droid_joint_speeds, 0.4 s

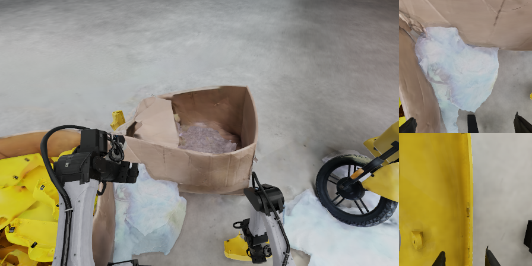R joints 17 150 32 16 16 100, 154 -264 89, -9 -30 -95, -98 -12 13, 35. L joints 13 78 100 -85 7 11, 279 309 621, 46 -1 -89, 0 -100 1, 92. Camera -41 24 1194, 67 4 -74, 6 -100 0

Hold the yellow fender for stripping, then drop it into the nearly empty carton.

[0.01, 0.01, 0.01, 0.01, 0.01, 0.01, 0.89, 0.00, 0.00, 0.00, 0.00, 0.00, 0.00, 0.00]
